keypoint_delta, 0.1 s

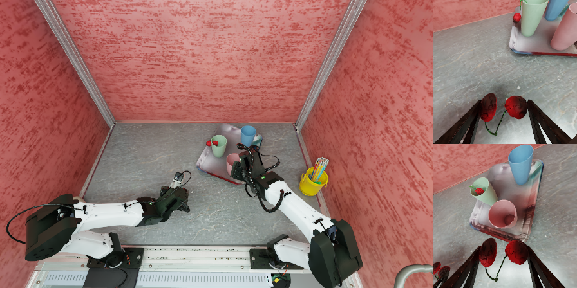R 113 731 461, -15 71 69, 95 30 -10, 72. L -154 802 394, 14 62 77, 95 13 -27, 71. Camera 895, 1 77 63, 100 -1 0

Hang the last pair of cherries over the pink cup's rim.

R512489529513506499479519470 L523492519481530472534491508
